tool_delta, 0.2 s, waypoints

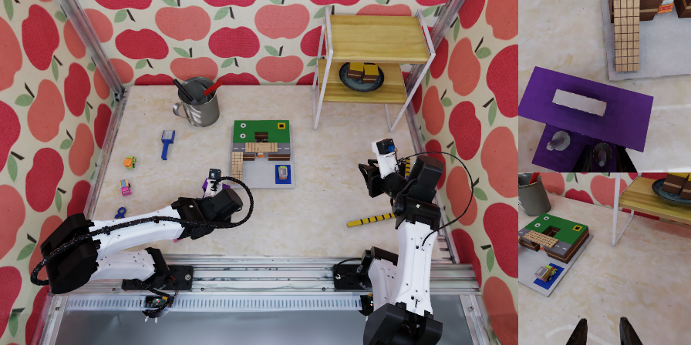R 285 753 437, -37 47 80, 91 0 41, 28. L -135 879 385, 6 77 64, 100 0 -9, 22. Camera 968, -1 87 48, 100 1 0

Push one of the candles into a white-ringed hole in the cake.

R500500500500500500501 L499498503500500500500
